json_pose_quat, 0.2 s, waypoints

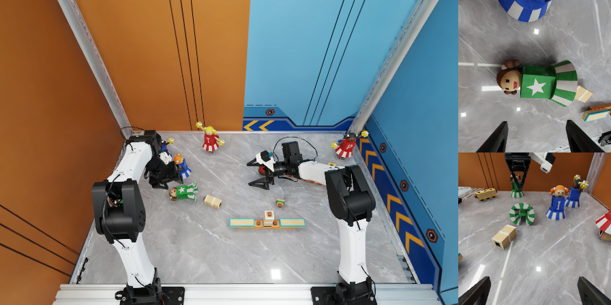R 424 -25 98, -2 97 -26, 100 2 1, 93. L 366 275 111, 2 -31 -95, 17 -93 31, 61. Camera -122 63 883, 64 0 -77, 0 -100 0
{"right": {"position": [0.424, -0.025, 0.098], "rotation": [0.432, -0.553, -0.569, -0.428], "gripper": 0.093}, "left": {"position": [0.366, 0.275, 0.111], "rotation": [0.160, 0.983, 0.087, -0.003], "gripper": 0.061}}

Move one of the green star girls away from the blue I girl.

{"right": {"position": [0.425, -0.026, 0.097], "rotation": [0.431, -0.552, -0.570, -0.429]}, "left": {"position": [0.368, 0.277, 0.107], "rotation": [0.194, 0.956, 0.212, -0.053]}}
